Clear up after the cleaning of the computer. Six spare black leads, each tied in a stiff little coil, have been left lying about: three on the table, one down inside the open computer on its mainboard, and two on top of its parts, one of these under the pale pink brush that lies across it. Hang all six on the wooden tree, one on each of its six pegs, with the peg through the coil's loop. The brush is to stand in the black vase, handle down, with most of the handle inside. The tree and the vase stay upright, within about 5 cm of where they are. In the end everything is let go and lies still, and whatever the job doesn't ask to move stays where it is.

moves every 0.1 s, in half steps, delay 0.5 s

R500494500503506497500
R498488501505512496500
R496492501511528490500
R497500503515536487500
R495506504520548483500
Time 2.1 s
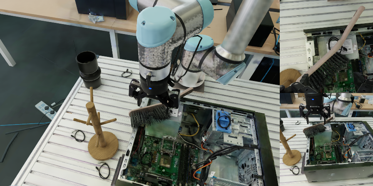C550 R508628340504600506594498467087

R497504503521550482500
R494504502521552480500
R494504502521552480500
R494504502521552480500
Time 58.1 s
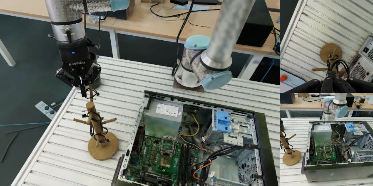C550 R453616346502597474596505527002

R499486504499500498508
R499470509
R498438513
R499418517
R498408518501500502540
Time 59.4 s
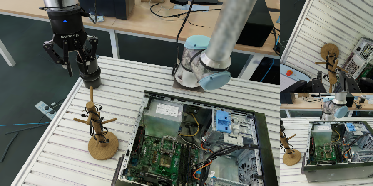C550 R453597350503597475596504527044

hold
hold
hold
hold
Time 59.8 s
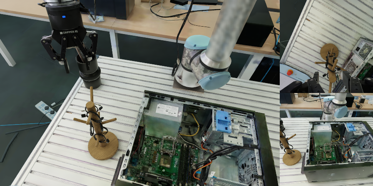C550 R453595350503597475596504527050

hold
hold
hold
hold
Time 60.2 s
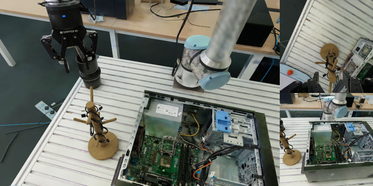C550 R453595351503597475596504527050

hold
hold
hold
hold
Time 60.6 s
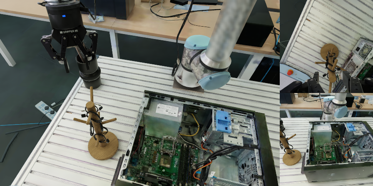C550 R453594351503597475596504527050

done
